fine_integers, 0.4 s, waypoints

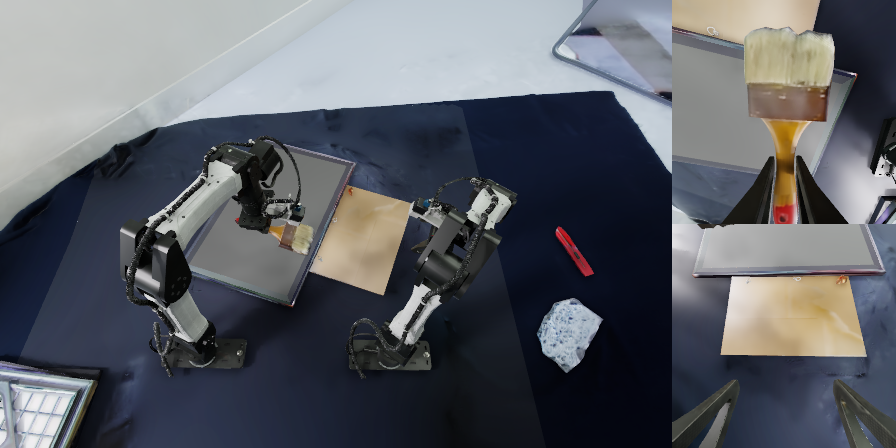R 285 -316 122, 22 63 -74, 94 -33 0, 93. L 281 85 163, 0 -8 -100, -99 12 0, 23. Camera -187 -98 956, 52 0 -86, 1 -100 0
28509,-31562,12210,-21208,-15029,-8073,9347,28110,8516,16304,20456,-23032,920,2250

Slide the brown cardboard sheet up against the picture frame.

28508,-31558,12204,-21198,-15012,-8077,9395,27672,22576,12586,24639,-17728,3463,0
